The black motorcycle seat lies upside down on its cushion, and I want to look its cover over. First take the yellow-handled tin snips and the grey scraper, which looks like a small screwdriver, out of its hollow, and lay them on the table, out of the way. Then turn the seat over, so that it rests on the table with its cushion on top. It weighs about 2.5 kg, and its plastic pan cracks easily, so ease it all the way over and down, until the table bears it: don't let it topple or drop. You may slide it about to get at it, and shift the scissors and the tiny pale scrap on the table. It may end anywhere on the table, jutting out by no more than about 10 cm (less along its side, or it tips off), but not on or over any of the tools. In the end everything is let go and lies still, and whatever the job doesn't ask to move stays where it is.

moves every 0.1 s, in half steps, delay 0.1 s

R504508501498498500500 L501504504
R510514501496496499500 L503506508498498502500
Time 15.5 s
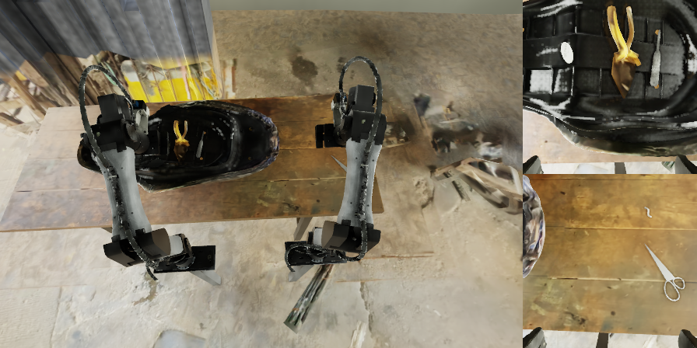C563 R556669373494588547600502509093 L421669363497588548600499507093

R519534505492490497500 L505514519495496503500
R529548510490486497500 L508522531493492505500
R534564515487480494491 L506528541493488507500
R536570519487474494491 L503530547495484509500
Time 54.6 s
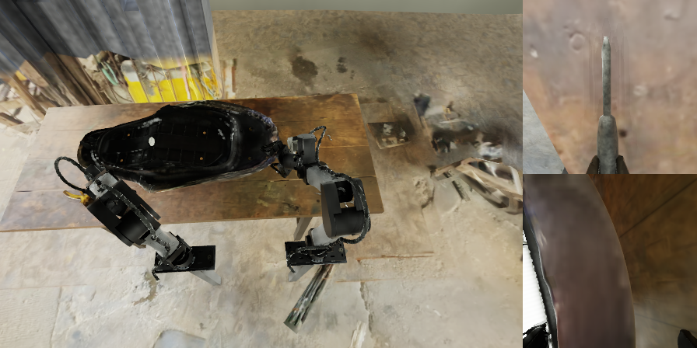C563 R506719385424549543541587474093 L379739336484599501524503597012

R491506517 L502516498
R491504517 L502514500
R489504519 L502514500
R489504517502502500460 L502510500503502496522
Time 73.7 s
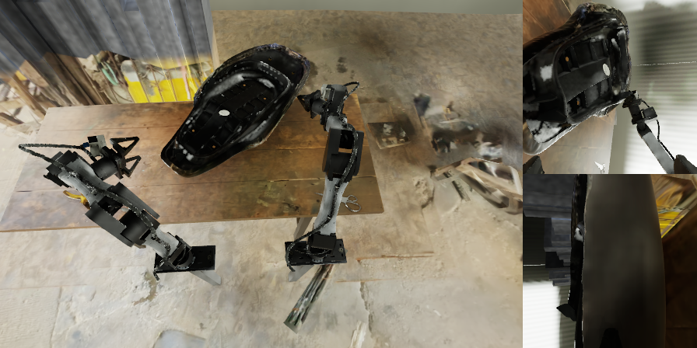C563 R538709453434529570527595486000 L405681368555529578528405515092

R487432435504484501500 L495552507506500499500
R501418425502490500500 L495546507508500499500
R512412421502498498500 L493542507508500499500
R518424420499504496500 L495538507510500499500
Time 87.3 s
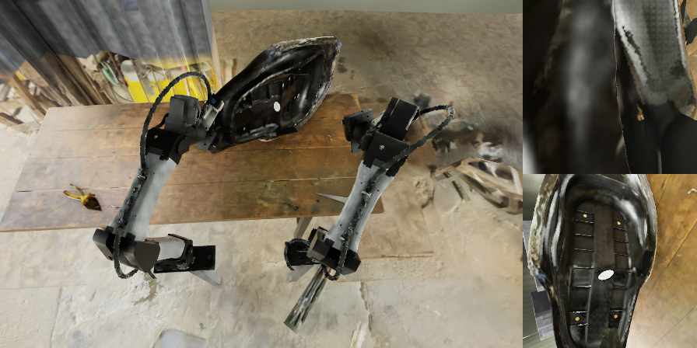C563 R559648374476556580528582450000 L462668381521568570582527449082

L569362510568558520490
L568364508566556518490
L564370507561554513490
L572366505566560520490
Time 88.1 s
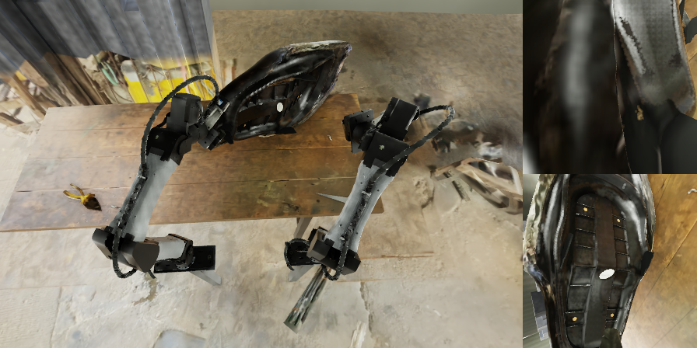C563 R559648374476556580528582450000 L464665382520564574573541445082

L580372494567568524490
L578378491562564519490
L581380486565570524490
L584384478567574526490
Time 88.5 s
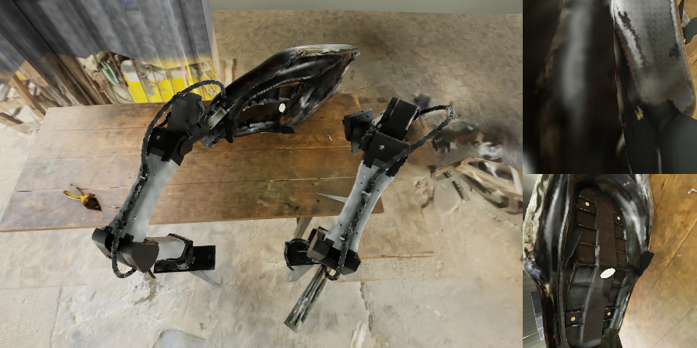C563 R559648374476556580528582450000 L466662384521560577563552442082

L583394470568578530490
L582404464570580533490
L577416459568580532490
L571426456566580532490
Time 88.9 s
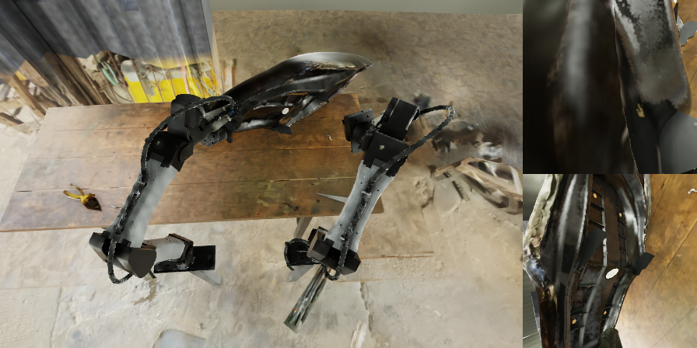C563 R559648374476556580528582450000 L469658383527551582544569442081

L563438455564576530490
L554452451560572529490
L542468452559566527490
L531480452557558525490
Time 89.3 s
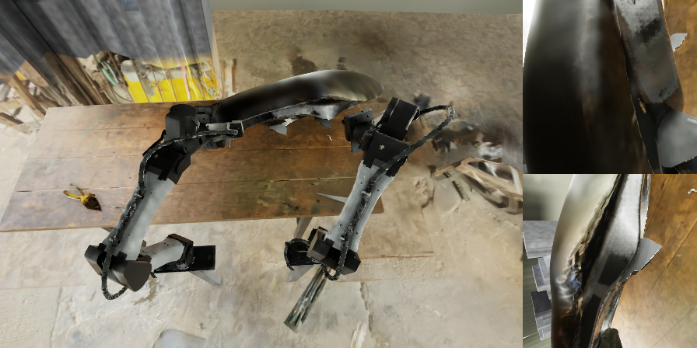C563 R559648374476556580528582450000 L473657379542540582515586451080

L521492455555552522490
L512498457554548520490
L499508464552544516490
L493516467551542514490
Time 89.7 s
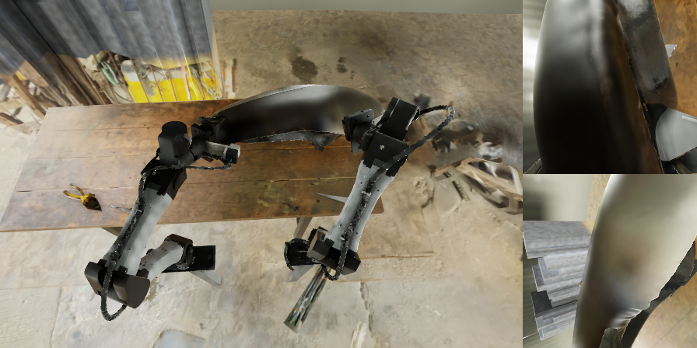C563 R559648374476556580528582450000 L474662374555530578491595470079

L481524475549538511490
L475526480547534509490
L469526491544532504490
L464524499542528502490
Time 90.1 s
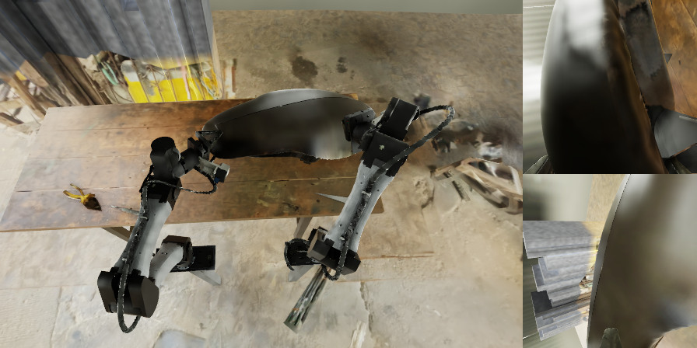C563 R559648374476556580528582450000 L469673371567521572479597492079

L461518506538526500490
L458510514539522498490
L456508522537518495490
L458506524535516493490
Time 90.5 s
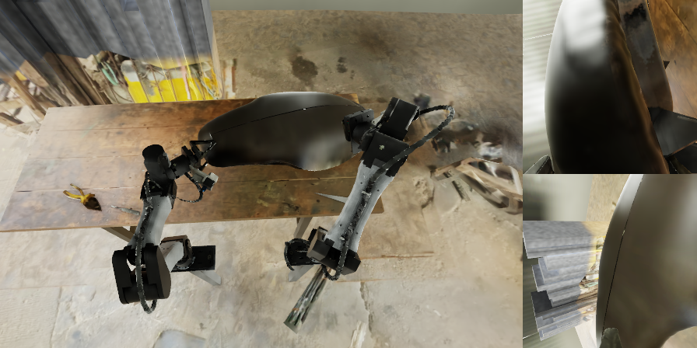C563 R559648374476556580528582450000 L462686373576513564478597506079

L473482516529510494490
L475474517527508494490
L478470515525506494490
L480464513523506493490
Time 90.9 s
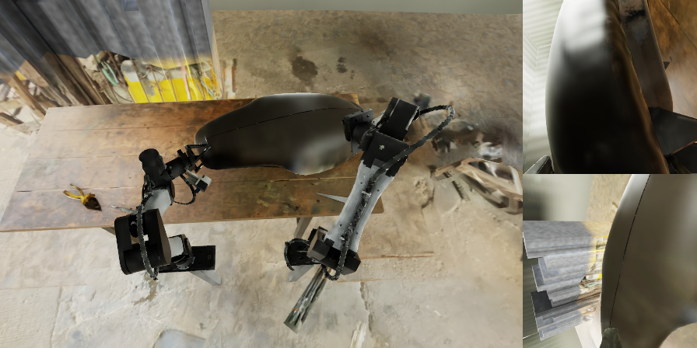C563 R559648374476556580528582450000 L457695376579508561480597514079

L484464510521504493490
L485470508523502497460
L484476510523500497460
L485482508520498499460
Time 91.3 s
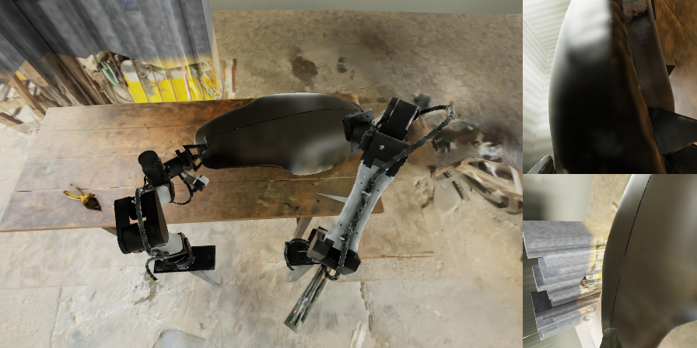C563 R559648374476556580528582450000 L455696377582503557485598516076

L485486506520496501490
L485490506518494503490
L485492506516492502490
L483498506516490502490
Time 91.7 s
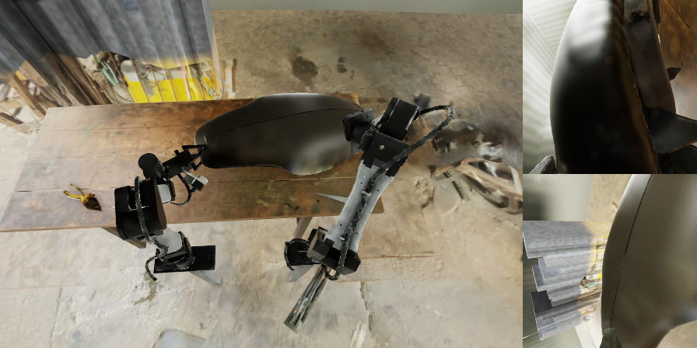C563 R559648374476556580528582450000 L455696377584498554489597520074

L483502506516490502490
L483502508514490504490
L485500508514490504490
L485498508511490506490
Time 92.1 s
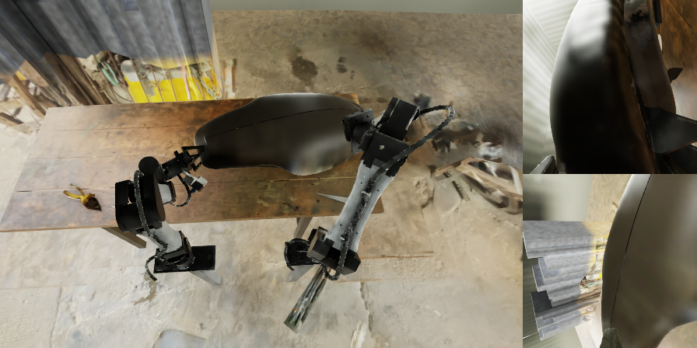C563 R559648374476556580528582450000 L454697377584496554490597521073

L485498508511488506490
L485498508511488506490
L485498508511488506490
L487498508511488506490
L487498508511490506490
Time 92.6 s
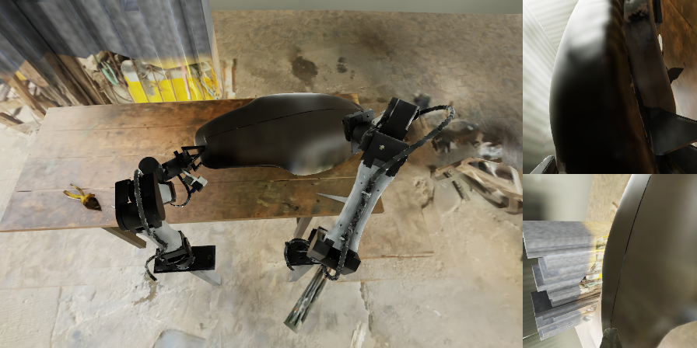C563 R559648374476556580528582450000 L454697377584496554490597522072

L487498508511490506490
L489498508509492505490
L489496508509492505490
L491496509509492505490
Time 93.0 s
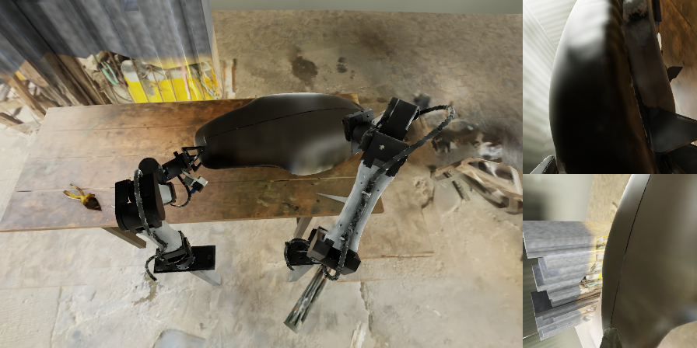C563 R559648374476556580528582450000 L454698377584496555490597522072

L491494509509492505490
L491494509509492505490
L491494509510494503490
L493494509510494503490
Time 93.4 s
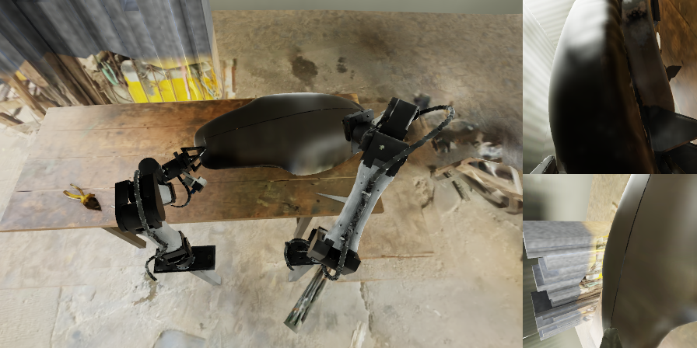C563 R559648374476556580528582450000 L454698377583497555490597522072

L493492509510494503490
L493492509510494503521
L493492509510494503521
L495494507506496501519
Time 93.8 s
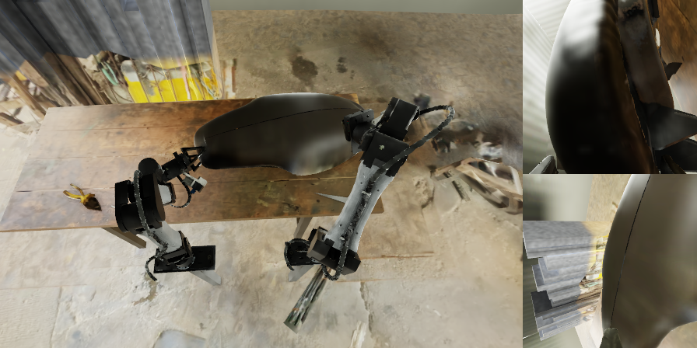C563 R559648374476556580528582450000 L452697378581496558485595527082

L515498494489510492500
L520502489481514489500
L518502488479514489500
L507502483479508489500
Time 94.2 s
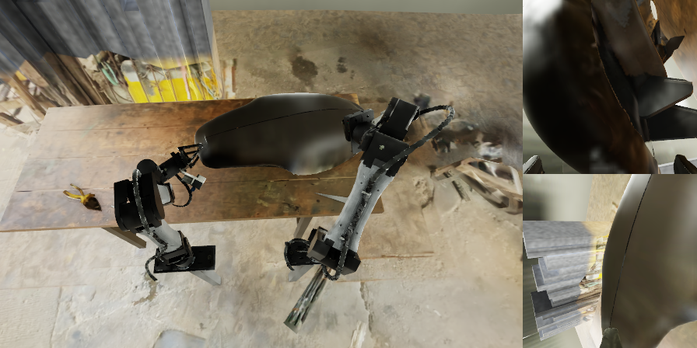C563 R559648374476556580528582450000 L450697379578495562480592533092

L495502479481502489500
L470500467485490490500
L452504457486480488500
L442494453486470488500
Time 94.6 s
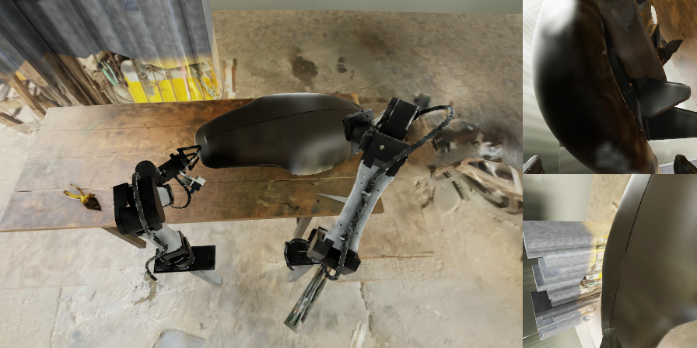C563 R559648374476556580528582450000 L450697378578495562481593531092

L448478456489470490500
L466478469491478491500
L474470482488482488500
L477466493482482485500
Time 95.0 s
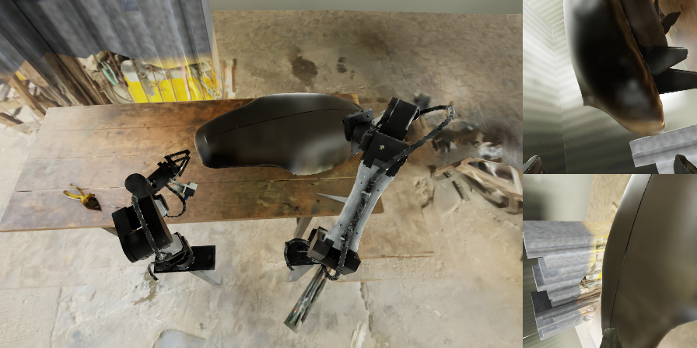C563 R559648374476556580528582450000 L441692370567494574475592530092

L478458497482482485500
L481460503484486486500
L482488512480490483500
L484508512480492483500
